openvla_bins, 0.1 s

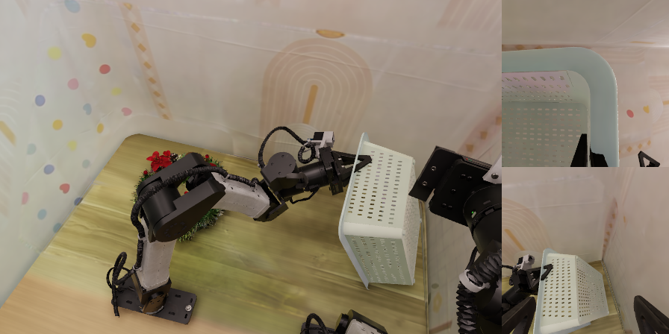R 287 10 381, 40 -35 84, 89 37 -27, 94. L 247 -13 642, 94 -30 -17, -32 -59 -74, 3. Camera 801, 0 -60 -80

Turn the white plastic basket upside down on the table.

128 128 128 128 128 128 255 128 129 131 126 128 127 0
